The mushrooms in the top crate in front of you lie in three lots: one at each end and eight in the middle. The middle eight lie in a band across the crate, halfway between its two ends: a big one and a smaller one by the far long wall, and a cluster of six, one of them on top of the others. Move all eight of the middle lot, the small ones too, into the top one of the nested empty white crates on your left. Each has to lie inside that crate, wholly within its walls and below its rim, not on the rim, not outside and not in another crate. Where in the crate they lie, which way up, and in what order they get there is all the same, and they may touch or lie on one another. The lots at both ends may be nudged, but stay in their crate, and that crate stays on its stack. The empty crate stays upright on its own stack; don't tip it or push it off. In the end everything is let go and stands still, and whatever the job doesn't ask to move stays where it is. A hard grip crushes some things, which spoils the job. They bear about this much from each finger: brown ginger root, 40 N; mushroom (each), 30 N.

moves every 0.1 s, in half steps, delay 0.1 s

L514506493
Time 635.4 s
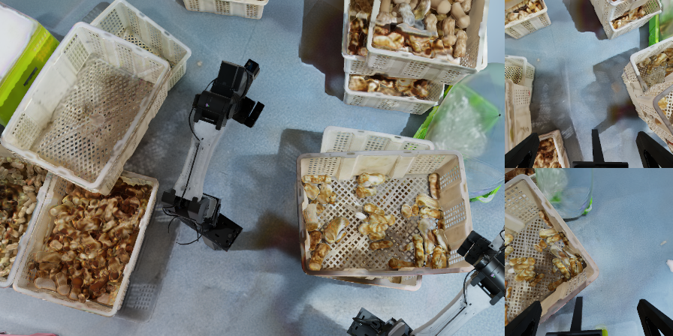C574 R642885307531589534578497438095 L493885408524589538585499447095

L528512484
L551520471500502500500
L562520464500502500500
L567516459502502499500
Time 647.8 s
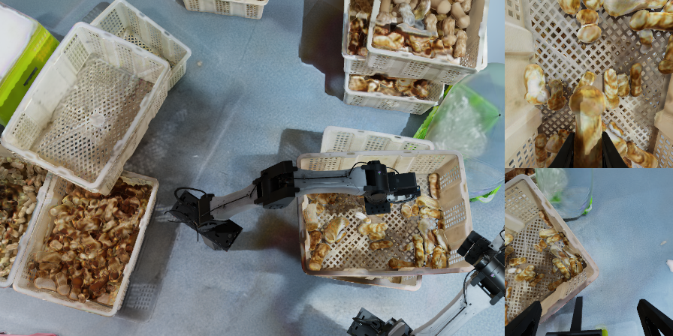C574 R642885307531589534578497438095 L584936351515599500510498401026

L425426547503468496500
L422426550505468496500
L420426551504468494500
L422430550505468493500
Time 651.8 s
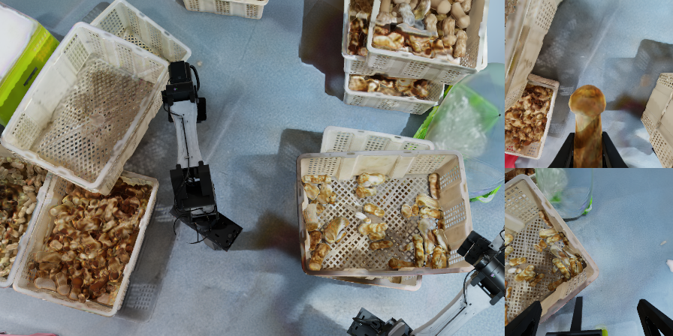C574 R642885307531589534578497438095 L452923413499599511600500509026

L419500550512480501500
L419502548512480501500
L418502550512478503500
L419504548511478504500
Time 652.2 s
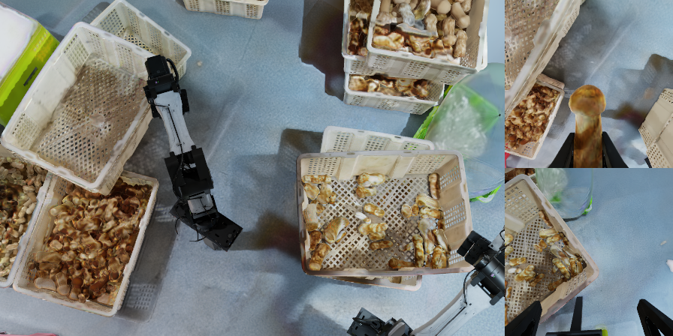C574 R642885307531589534578497438095 L439926419498599511597500523026

L417504549511478504500
L414508548511476504500
L413510546511474504500
L413514546509472505500
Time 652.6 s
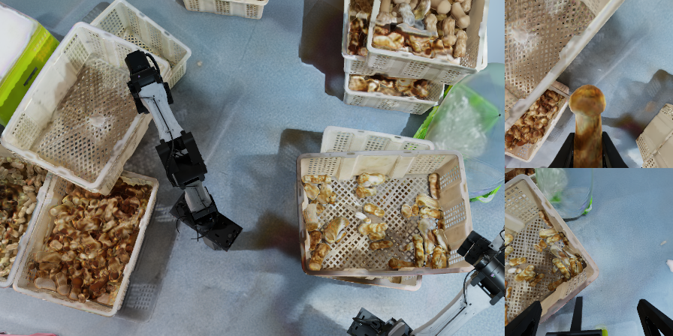C574 R642885307531589534578497438095 L426930425496599512594499535026

L413514546509472505500
L412518544509472505500
L413522540507472505500
L413526537507470505500
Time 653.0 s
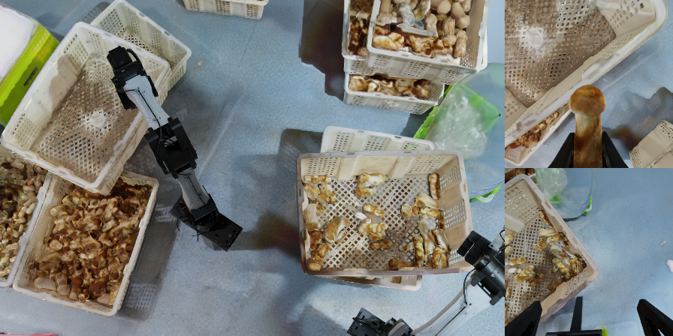C574 R642885307531589534578497438095 L414935430495599511588499547026

L413530537506470508500
L416536533506470508500
L418540532506470508500
L423548528506468508500
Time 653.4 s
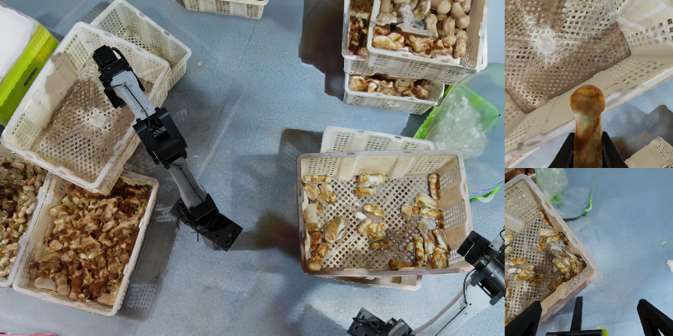C574 R642885307531589534578497438095 L403944435494599511581498559026

L426554526506468508500
L433560523506468508500
L437564521506468508500
L441566521507468510500
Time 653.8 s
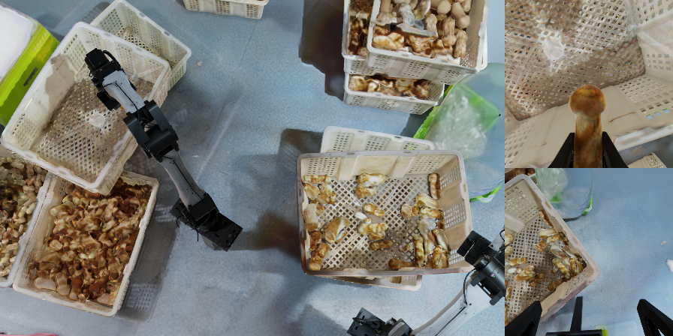C574 R642885307531589534578497438095 L396956437493599509571499570026

L445568520507470510500
L450570517507472510500
L455574513507476510500
L460578508505480511500
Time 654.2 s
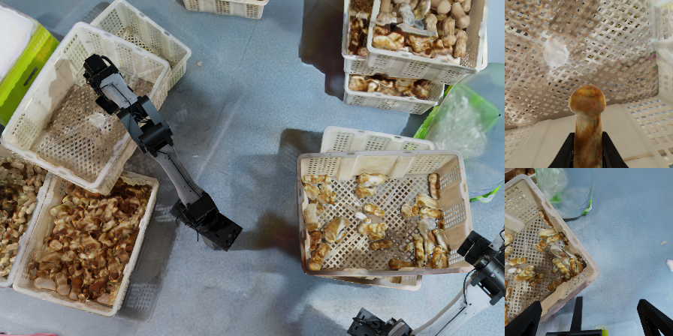C574 R642885307531589534578497438095 L391968440491599509562498579026

L466584503504482509500
L472560498502486508500
L476556496502490508500
L476548496502492508500
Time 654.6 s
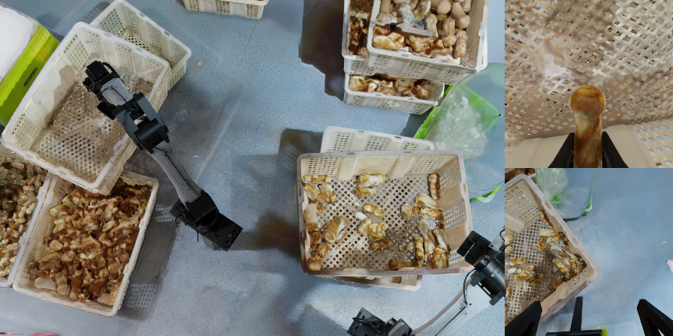C574 R642885307531589534578497438095 L389980440490599509557499582026

L476550496502494508500
L480542492500494504500
L484538490500496504500
L485530492500496504500
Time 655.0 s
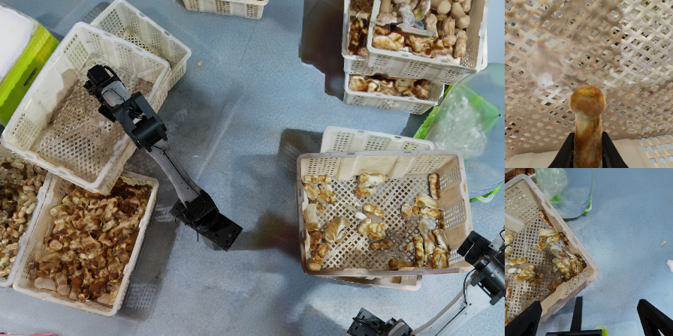C574 R642885307531589534578497438095 L388986441489599509556498583026

L486528493500496504500
L487530491
L487528491
L487524491
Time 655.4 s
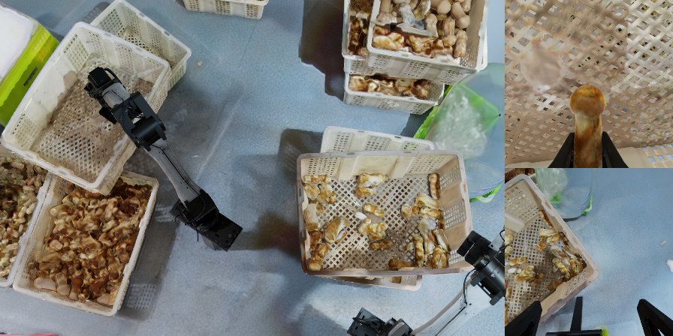C574 R642885307531589534578497438095 L388990441489599509556498583026

L486522493
L485520492
L487516491
L487512491
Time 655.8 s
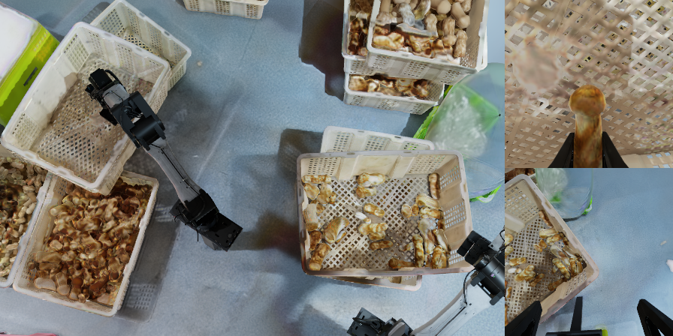C574 R642885307531589534578497438095 L387993441489599509556498583026

L487506491
L489506490
L489506490
L489506490
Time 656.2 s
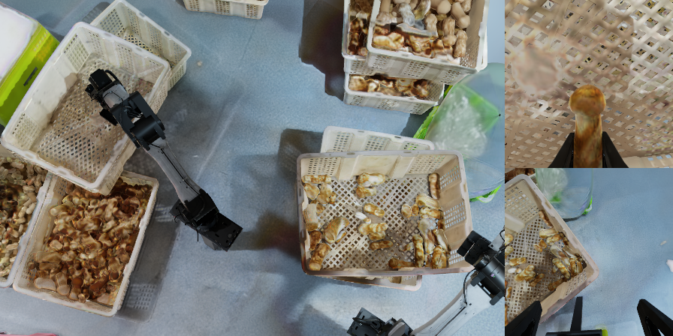C574 R642885307531589534578497438095 L387992441488599510556498583026

L490506489
L495508489
L499506494
hold
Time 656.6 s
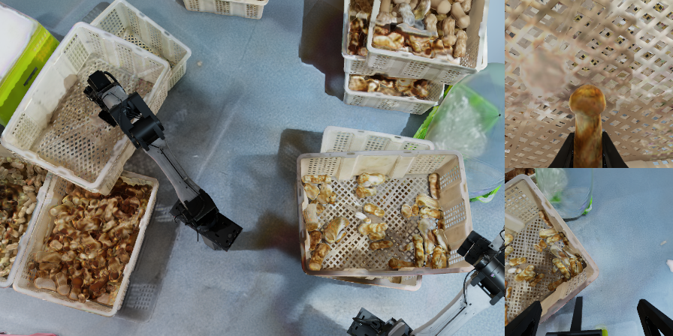C574 R642885307531589534578497438095 L386993440487599509555499584026

hold
hold
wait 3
L501498502500502500517
L501498502500502500517
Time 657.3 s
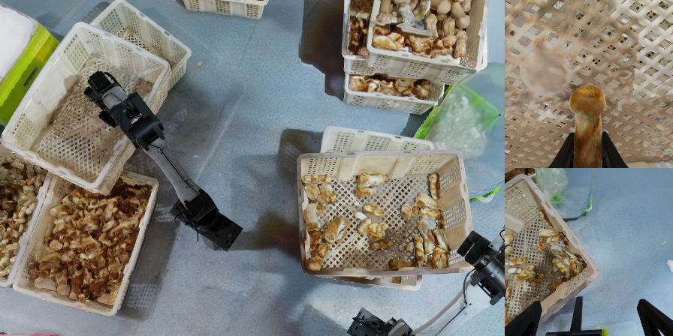C574 R642885307531589534578497438095 L386994440487599509555500584029

L501498502500500500509
hold
hold
hold
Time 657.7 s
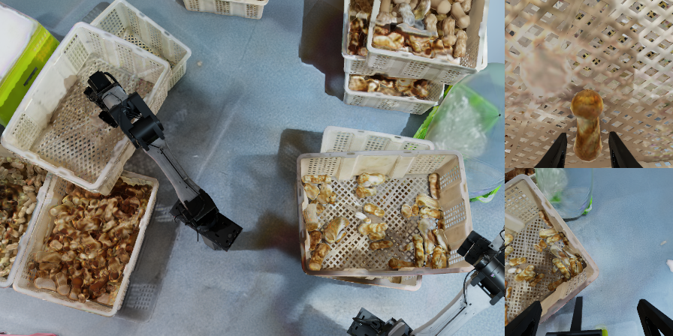C574 R642885307531589534578497438095 L386994439487599509555500584042

L500484500
L500468500
L504440498
L506412499503502501500
L510384502504504503500
L515368504507506505500
L525370501506512504500
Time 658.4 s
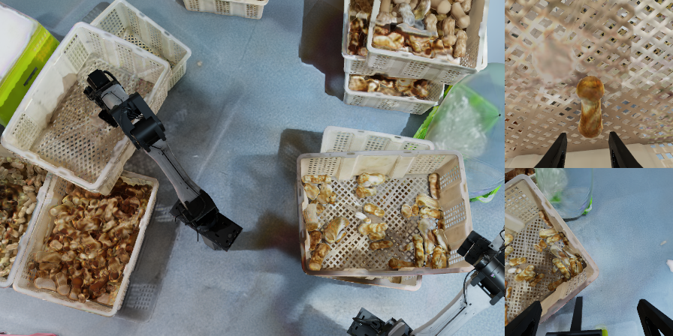C574 R642885307531589534578497438095 L387984438487599508555500584042

L537382494504516503500
L548394488500522500500
L552400484500526500500
L558402483500532500500
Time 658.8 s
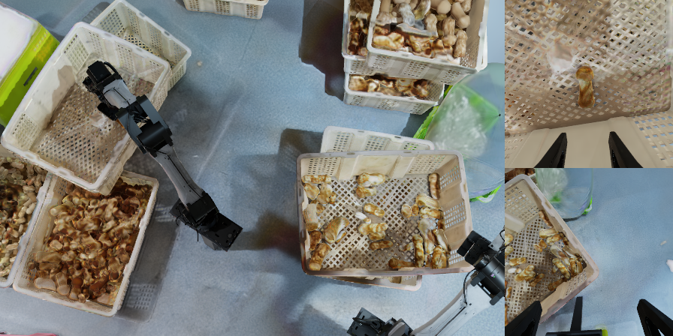C574 R642885307531589534578497438095 L392969437487599509560501580042

L562402481502536499500
L567404482504540498500
L570410480504540498500
L578418478504542498500
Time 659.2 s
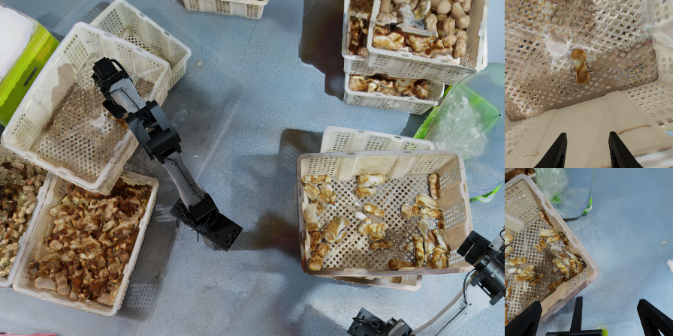C574 R642885307531589534578497438095 L399959434488599510570502571042

L582424476504542498500
L585430475503542496500
L587432474505542496500
L589438473505542497500
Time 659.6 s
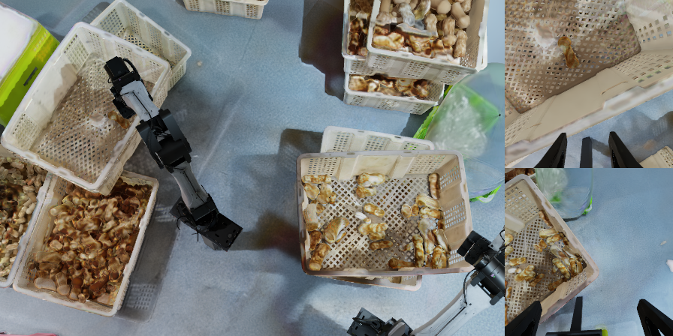C574 R642885307531589534578497438095 L411948429490599512583502555042

L592442469505542497500
L592446469505542497500
L590448470505540496500
L592452469505540496500
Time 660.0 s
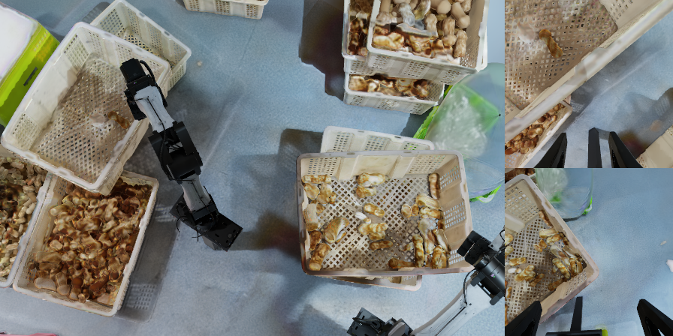C574 R642885307531589534578497438095 L423943425492599513591502541042

L593454467503540496500
L594458464503540496500
L593460462503540496500
L592462461504540494500
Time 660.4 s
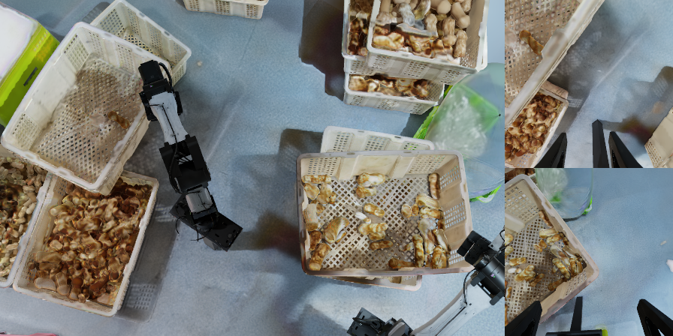C574 R642885307531589534578497438095 L436937421494599515597502523042

L594464460504538494500
L594466460502538495500
L596468459502538495500
L593472458502538495500
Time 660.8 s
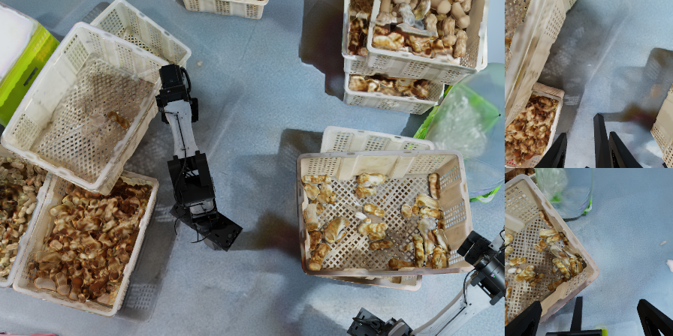C574 R642885307531589534578497438095 L451932416498599516600502502042

L591474454502536495500
L590474452502536495500
L590474452501536493500
L589476453499534494500
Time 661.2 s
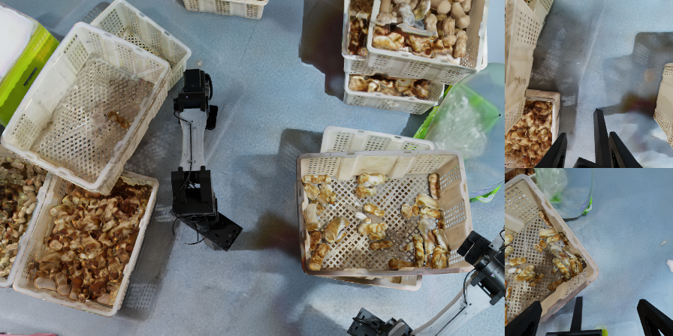C574 R642885307531589534578497438095 L464929411500599516599502484042

L588478452499534494500
L588480452499532494500
L585480451500530496500
L583480451500528496500
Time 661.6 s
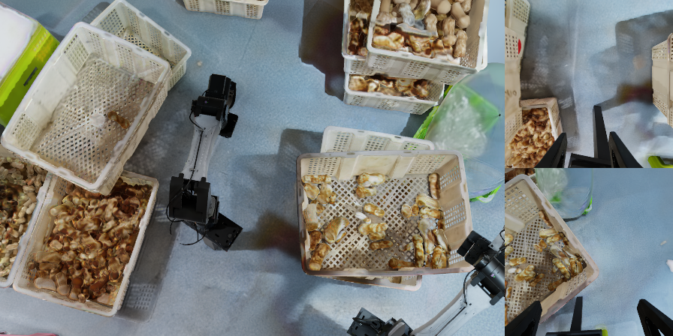C574 R642885307531589534578497438095 L480927404505599515592502462042

L580480453500528496500
L577478457502528495500
L578474458504526494500
L579470462504526494500
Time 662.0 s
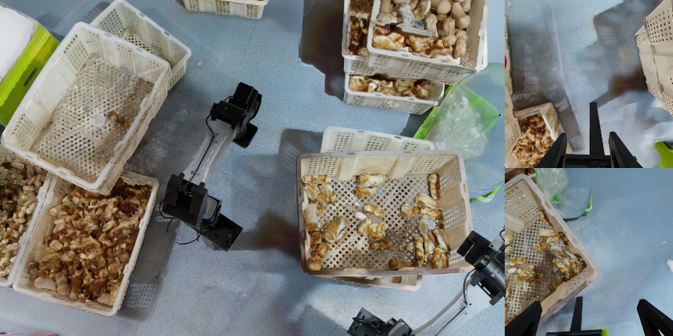C574 R642885307531589534578497438095 L494927397507599511584500445042

L580468464505526493500
L581472466505526496500
L580478464503528496500
L580482464501528497500
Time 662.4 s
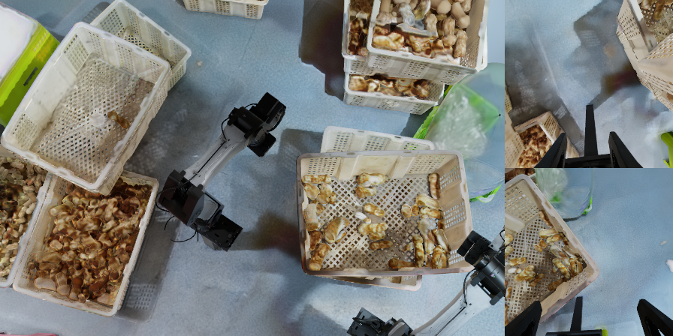C574 R642885307531589534578497438095 L507924390510599511572500431042

L579482467503528496500
L579482467502528495500
L581484466502528495500
L584484467502528495500
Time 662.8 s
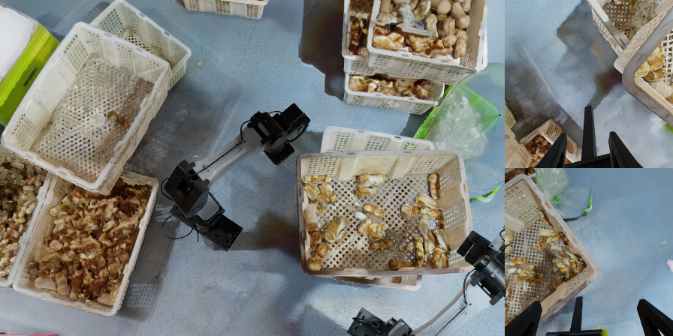C574 R642885307531589534578497438095 L520924384511599508559500419042

L587486465502528495500
L588488467503528492500
L588488467503530492500
L588490467503530492500
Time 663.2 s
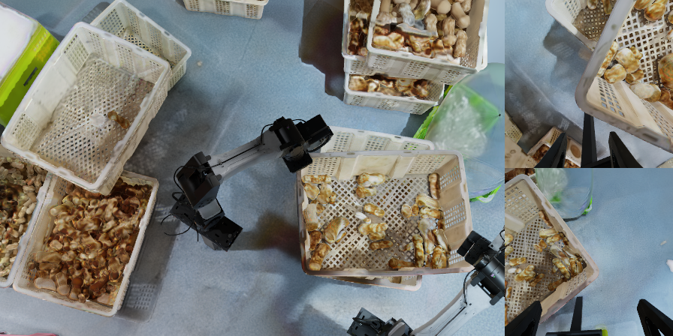C574 R642885307531589534578497438095 L533924378512599506545500411042

L590492466503532492500
L589496464501534493500
L589496464501536493500
L589498464500536491500
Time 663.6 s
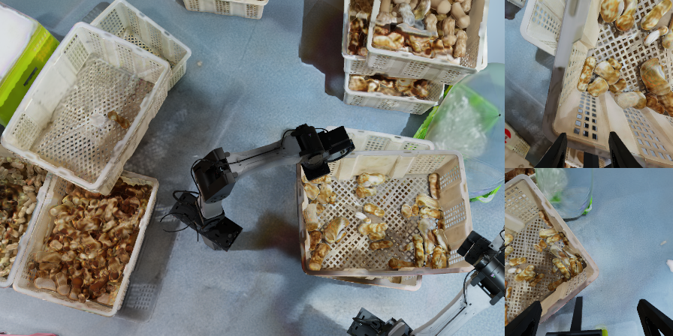C574 R642885307531589534578497438095 L546926372512599504531500405042

L588500462500538491500
L587502460500538491500
L590504457498540492500
L590508457497540493500
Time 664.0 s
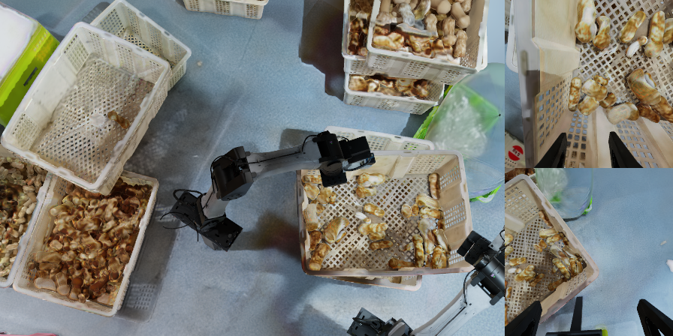C574 R642885307531589534578497438095 L559929367513599503514502401042

L588512456497540493500
L582518454495540494500
L581520452495540494500
L580526453495538494500
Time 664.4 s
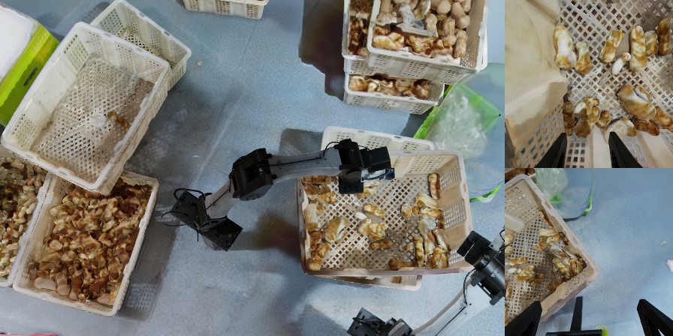C574 R642885307531589534578497438095 L572934362513599501496501400042

L578532454495536494500
L571540457495530494500
L567546459495528494500
L560548463495522494500
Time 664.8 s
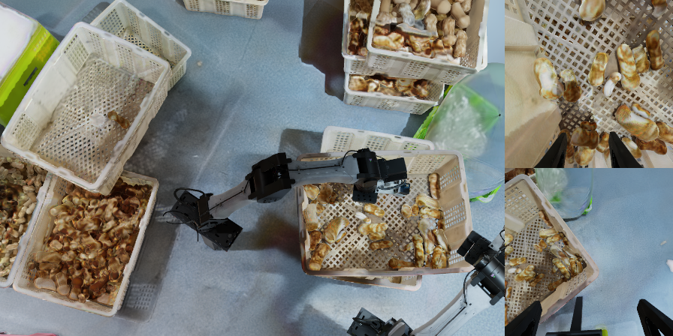C574 R642885307531589534578497438095 L582942357513599499483501402042

L553544468495518494500
L544536472494514492500
L537528476494510492500
L530520479494508492500
